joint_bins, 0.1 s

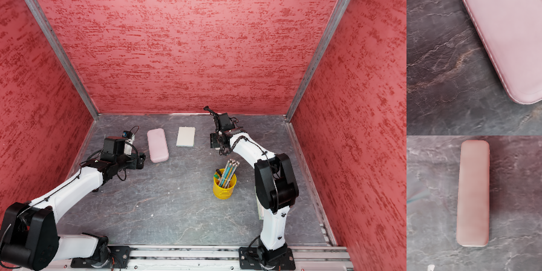R joints 21 110 84 -30 8 14, 470 -153 117, 56 5 -82, 8 -100 0, 71. L joints -12 78 47 -16 -4 -4, 365 239 137, 69 -8 -72, -12 -99 -1, 92. Camera -114 -62 882, 63 0 -78, 1 -100 1

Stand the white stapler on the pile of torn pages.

128 128 128 128 128 128 191 128 128 128 128 128 128 255
